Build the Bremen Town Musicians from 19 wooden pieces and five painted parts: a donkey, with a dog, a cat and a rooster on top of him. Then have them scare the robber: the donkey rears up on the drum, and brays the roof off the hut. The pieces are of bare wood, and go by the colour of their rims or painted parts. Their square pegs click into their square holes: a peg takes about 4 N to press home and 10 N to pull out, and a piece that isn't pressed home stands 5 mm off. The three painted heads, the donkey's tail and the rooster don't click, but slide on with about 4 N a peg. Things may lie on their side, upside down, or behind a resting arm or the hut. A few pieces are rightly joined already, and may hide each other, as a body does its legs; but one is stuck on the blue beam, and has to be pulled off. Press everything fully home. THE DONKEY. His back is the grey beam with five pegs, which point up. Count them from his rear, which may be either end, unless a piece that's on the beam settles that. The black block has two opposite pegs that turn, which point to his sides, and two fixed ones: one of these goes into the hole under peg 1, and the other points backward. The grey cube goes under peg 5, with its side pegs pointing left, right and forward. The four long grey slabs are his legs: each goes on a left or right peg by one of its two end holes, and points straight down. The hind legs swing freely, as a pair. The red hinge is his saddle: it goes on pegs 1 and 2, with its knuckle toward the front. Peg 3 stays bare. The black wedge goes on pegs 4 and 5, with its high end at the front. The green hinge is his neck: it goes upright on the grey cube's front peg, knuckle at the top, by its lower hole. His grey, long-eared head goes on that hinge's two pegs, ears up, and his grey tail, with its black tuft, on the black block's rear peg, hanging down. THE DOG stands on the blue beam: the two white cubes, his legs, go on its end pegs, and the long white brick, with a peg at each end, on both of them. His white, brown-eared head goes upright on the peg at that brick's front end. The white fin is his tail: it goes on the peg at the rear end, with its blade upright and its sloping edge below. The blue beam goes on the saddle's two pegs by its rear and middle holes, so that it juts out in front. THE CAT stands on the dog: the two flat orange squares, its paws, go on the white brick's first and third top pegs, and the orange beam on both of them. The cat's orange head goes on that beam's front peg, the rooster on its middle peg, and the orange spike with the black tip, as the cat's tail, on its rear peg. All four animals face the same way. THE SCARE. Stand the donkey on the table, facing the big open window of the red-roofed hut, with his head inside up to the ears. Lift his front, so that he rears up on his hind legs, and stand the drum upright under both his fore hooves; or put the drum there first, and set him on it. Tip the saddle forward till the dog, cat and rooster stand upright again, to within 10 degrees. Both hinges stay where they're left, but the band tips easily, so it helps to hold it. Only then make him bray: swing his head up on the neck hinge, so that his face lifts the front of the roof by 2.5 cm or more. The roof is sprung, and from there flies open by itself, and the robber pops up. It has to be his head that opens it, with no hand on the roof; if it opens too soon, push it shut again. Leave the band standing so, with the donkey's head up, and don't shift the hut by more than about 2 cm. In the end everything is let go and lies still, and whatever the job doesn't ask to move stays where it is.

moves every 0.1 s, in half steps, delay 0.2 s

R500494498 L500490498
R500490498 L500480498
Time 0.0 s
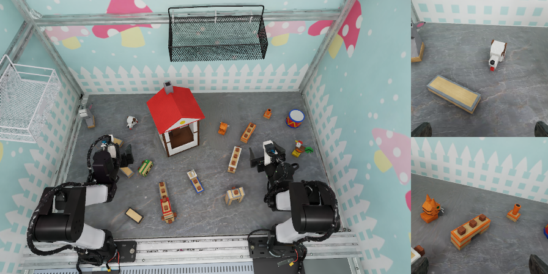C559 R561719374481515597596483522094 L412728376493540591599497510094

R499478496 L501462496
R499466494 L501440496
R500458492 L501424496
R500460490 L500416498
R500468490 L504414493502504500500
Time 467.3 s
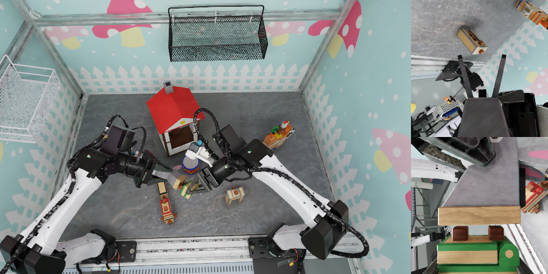C559 R492683314422552465529579554063 L475684325582557500541440569028

L498506491
L499504494
L500502500500502500490
L502500502502500500490
hold
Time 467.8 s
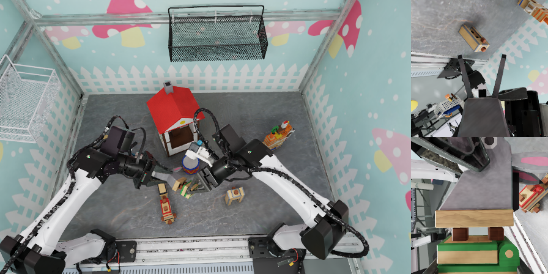C559 R492683314423552465530579553063 L475684324582557498542441569028

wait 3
R499494496497500503490 L500500502498498500490
R497490493495498505490 L500500500
R497492493495498505490
R497492495497498503490
R499494496
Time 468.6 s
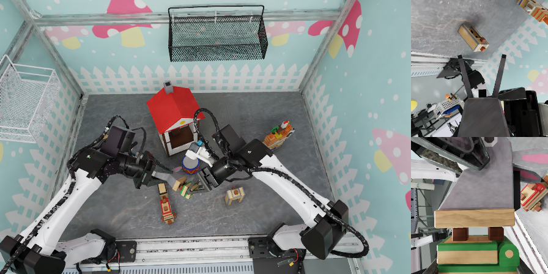C559 R492682314422552464529581551063 L475683324583556499541441569028

R498496498
hold
R500500498
hold
hold
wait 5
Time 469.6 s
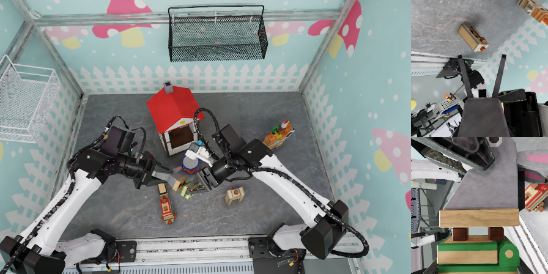C559 R492682314422551463529581551063 L475683324583556499541441570028

hold
hold
hold
R502502500500502498490 L498498500
L498500500
hold
L498500500
L500500500
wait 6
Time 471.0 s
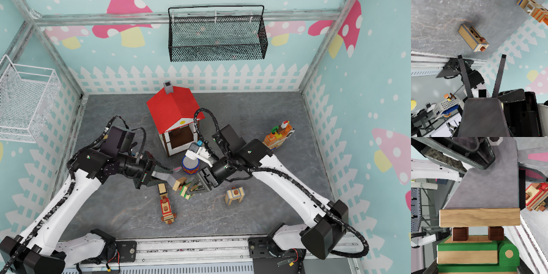C559 R492682313422550463529582550063 L475683324583556499541441570028

R502502498500500498490 L497502493496500501490
R503502497498500498490 L496504489491500502490
R503502495 L496504489491500502490
R503500495 L496504489492500500490
R503500495 L498502491494500501490
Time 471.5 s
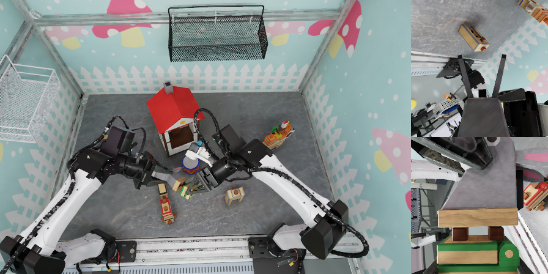C559 R492682314422551463529581550063 L475684324582557498541442570028

R503500497 L499502494
R503500497 L499500494
R501498496 L500498498498500500490
R500498498 L502498500500500498490
hold
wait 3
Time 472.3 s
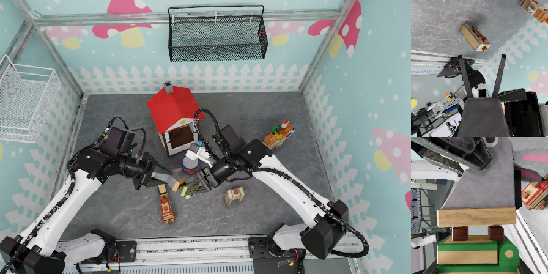C559 R492682313422551463530582550063 L475684324582557498541443571028

R498498498
R499500496 L503500497500502500490
R497500495 L503500495
R497500495 L504500493
R497498495 L503502495
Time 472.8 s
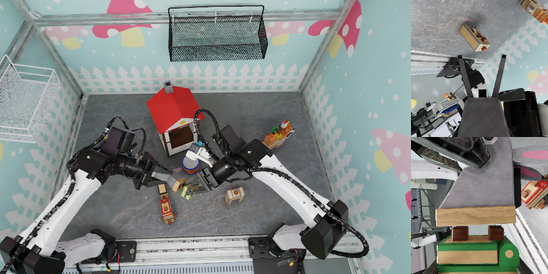C559 R492682313423551463530582549063 L475684324582557498541442571028

R497498495 L503502495500502500490
R497498497
hold
R498498500 L500500500
R500498500
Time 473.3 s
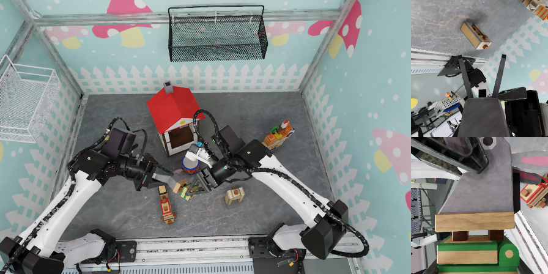C559 R492683313423552462531582548063 L476684323583556497542442570028

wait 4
R498494500507498508490 L500504500
R496490499510500510490 L498508500499500504490
R494486501510500512490 L498508500
R491484502508500512490 L498510500
R489486506506498510490 L498512498497500503490
R486490507505498507490 L498512498
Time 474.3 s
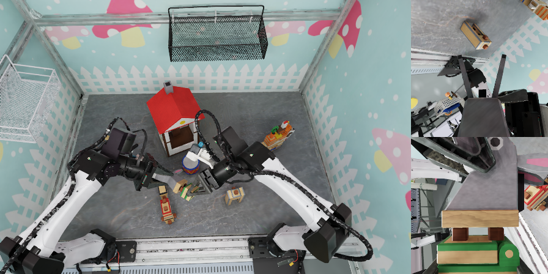C559 R492681312421550464528581551063 L476684323583556497542442570028

R481488514506498510490 L500510492495502503490
R475488519510498510490 L503508488494504501490
R469488528514500511490 L508500481493508496490
R463490539516502512490 L512492474492512492490
R455488554523504515490 L519484461489518485490
R446486570531506517490 L525472450486522481490
R442478577538508521490 L531466443485526476490
R438472587543508526490 L535460434482530471490
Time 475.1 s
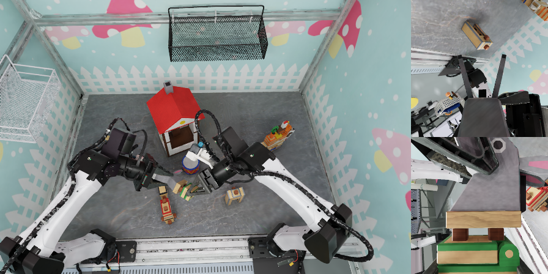C559 R492681312421550464529581550063 L475685322582557497542443571028

R440472587543508526490 L535460436482530471490
R440472587543508526490 L535460436482530471490
R440472585543508526490 L535460436482530471490
R440472587543508526490 L535460436482530471490
R440474585547506529490 L534464438480530469490
R442476586548502531490 L533466442479532467490
R442476586548502531490 L533466442479532467490
R443474584548502531490 L534462440479532467490
R440466579543508526490 L537456432483530474490
R437460580540514521490 L539450427486526479490
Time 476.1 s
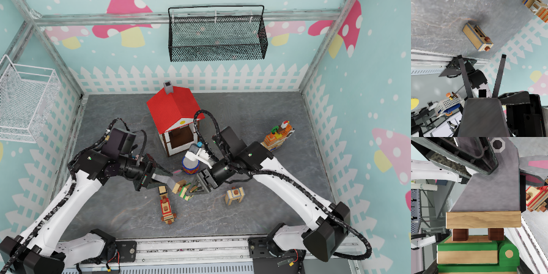C559 R491682313422550464529581550063 L475685323582557497542443571028

R439460581540514521490 L539450427486526479490
R441460583540514523490 L538450429487526477490
R449472573535510520490 L532462450488522479490
R457484564529508519490 L526474467491518484490
R463490557523506515490 L522480476493516484490
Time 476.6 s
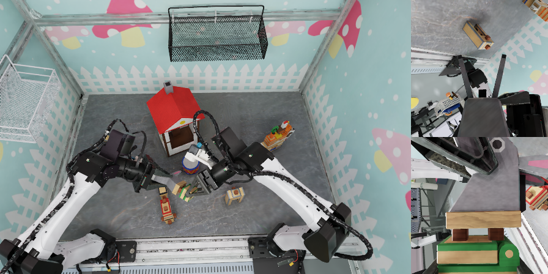C559 R491681311422551463529581550063 L475684321582557497542443571028

R463492555524506513490 L522480476493516486490
R467496546520504513490 L518484483494514489490
R471498541516504510490 L517486489496510491490
R476500536513504507490 L514488493498508491490
R477500530509502506490 L511490496499506494490
R480502526507502506490 L508490500499504496490
R483504521503502503490 L507494504501502496490
R486506517502502502490 L504496509502500498490
R486506517 L505496507
R486506517 L505494507
R486506517 L505494507
R486506517 L505496507
R486506517 L505494507
R488504516 L507494508
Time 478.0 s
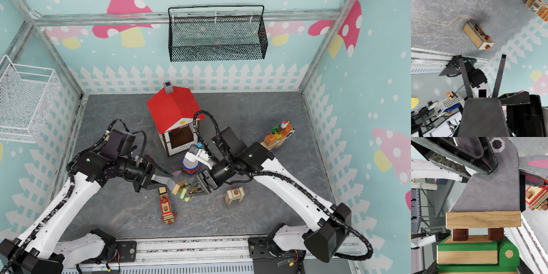C559 R491681312422551464530581550063 L475685322582557497542443571028

R489504514 L507494506
R489504514 L509492506
R490506516 L509492504
R490508518504502501490 L510490502501504496490
R490510518 L508488500499504496490
R490510518 L509488498499504494490
R491512521504504499490 L511484496499506494490
R491514521506504499490 L511482494499506494490
R491516521506504499490 L512482492497506493490
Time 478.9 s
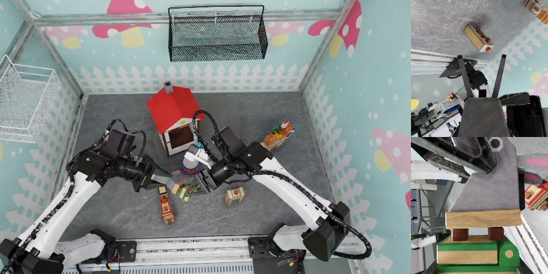C559 R491682312422551463530581550063 L474685322581558498542444571028

R491516523507504497490 L512480490497506493490
R491516521507504497490 L512478490498508491490
R491514521507504497490 L512478490498508491490
R493514521507504497490 L512478490498508491490
R493514523507506497490 L512478490498508491490
R493514521507504497490 L512478490498508491490
R491514521507504497490 L512478490498508491490
R491514521507504497490 L512478490498508491490
R491514521507504497490 L512478490498508491490
R493514523507506497490 L512478490498508491490
R493512523507506497490 L512478490498508491490
R494514519505504497490 L512476492500506492490
R494516517503504497490 L510476494500506492490
R497518516503504495490 L509478496501504494490
R497520512501504494490 L509478498501504494490
R500522510499504494490 L508478500501504494490
R502524509498504491490 L506478501503502497490
R503522507498504491490 L505478503
R506518499496502491490 L503482507
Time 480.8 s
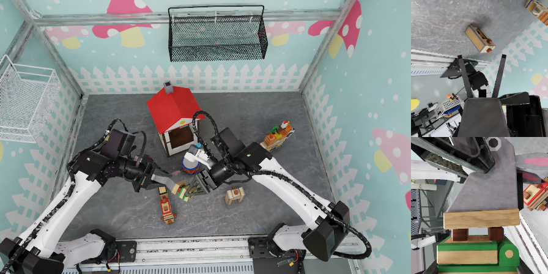C559 R491684313422552464531581550063 L474685322581558498542444571028

R506518501496504491490 L503482505
R506518501496504491490 L503482505
R508518502496504491490 L503482505
R508518502496504491490 L503482505
R508518502496504491490 L503482505
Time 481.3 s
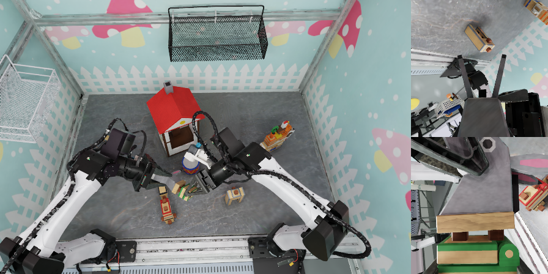C559 R491684313422552464531581549063 L474685322581559497543444571028

R506518501496502491490 L503482503
R506518501496502491490 L503482503
R508518502496502491490 L503482505
R508518502498502491490 L503482505
R506518501496502491490 L503482505
R506518499496502491490 L503482505
R506518501496502491490 L503482503
R508518502498502491490 L503482503
R508518502498502491490 L504484501
R508518502498504491490 L503486503
R508518502498504491490 L503486503
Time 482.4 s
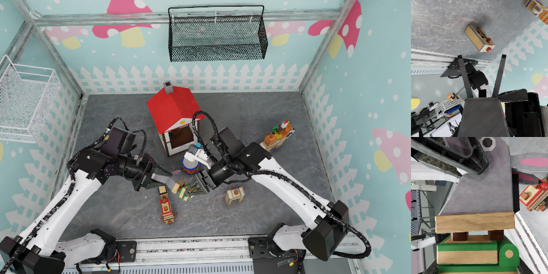C559 R491684313422551464531581549063 L474685322581559497543445571028

R508520502496504491490 L503486503
R508520502496504491490 L503486503
R508518502496504491490 L503486503
R508518500496502491490 L503486503
R508518500496502489490 L504486501
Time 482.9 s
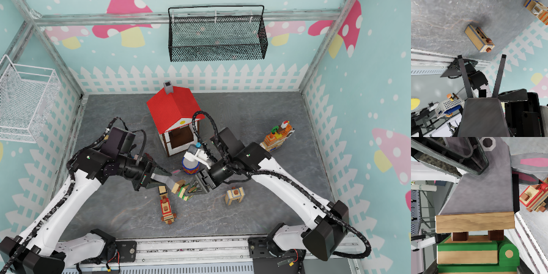C559 R490684313422551464530582549063 L474685323581559497543445571028

R508518500496502489490 L506486501
R508520500496504489490 L506488501
R510520502496504489490 L503488503
R510520502496504489490 L503488503
R510520502496504489490 L503488503
R508520500496502489490 L506488501
R499504504500500502490 L500500500500498502490
R490490506505496515490 L496512501498496508490
R482486518510498519490 L500506492495500503490
R473480529516498520490 L508500481494506499490
R464472541524500522490 L515492470492512492490
R455466554531502525490 L521488460487516487490
R451462563537504529490 L525484452485518484490
R447456572542504532490 L530478445482522482490
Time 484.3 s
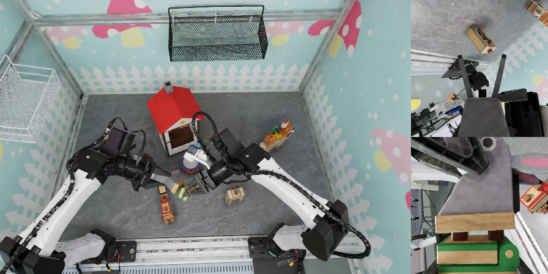C559 R490684313421549463528582549063 L474685322580560497544445572028

R449456573543506530490 L530478445482522482490
R450456571543506530490 L530478445482522482490
R450456571543506530490 L530478447482522482490
R450458571543506530490 L530478447483522482490
R452460571546504533490 L530482449480522477490
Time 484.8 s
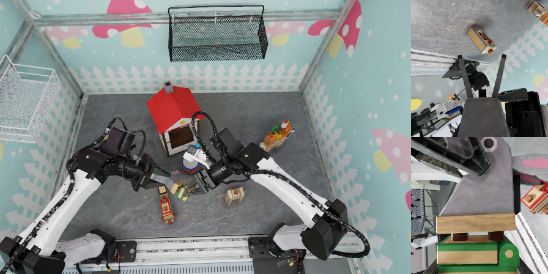C559 R490684313421548462527583549063 L473685322580560497544446572028

R454462572548500533490 L529484451479524475490
R454464572546502533490 L531484452479524475490
R464470562542502525490 L525490450478522481490
R463460557538508523490 L527482440481520484490
R459456557533512517490 L529476435486516489490
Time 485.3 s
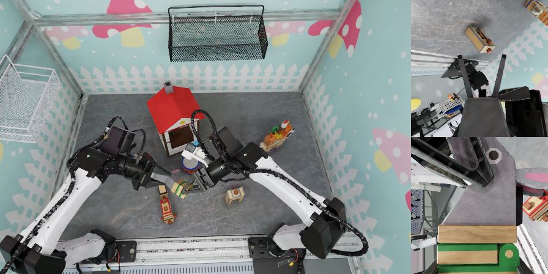C559 R488684315420547463525583551063 L474685323580559497544445571028

R459456557533512517490 L528476437486516489490
R460454559537512518490 L528476437484518488490
R471466549529508517490 L522488456488514491490
R479476540524506513490 L517498471490512492490
R483482531518504510490 L513504478491510494490
